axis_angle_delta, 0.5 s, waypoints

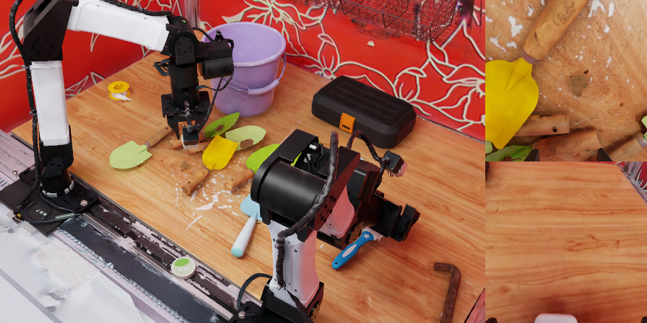R 351 -318 69, 88 -19 -44, -15 -98 13, 92. L 246 140 92, 4 4 -100, -74 67 0, 39. Camera -440 -563 856, 59 47 -66, 63 -78 1

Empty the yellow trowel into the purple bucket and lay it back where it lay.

right position: 0.0 0.0 0.0
left position: -1.0 0.1 -0.6; rotation: -0.51 0.40 0.76 4.2; gripper: 3.9
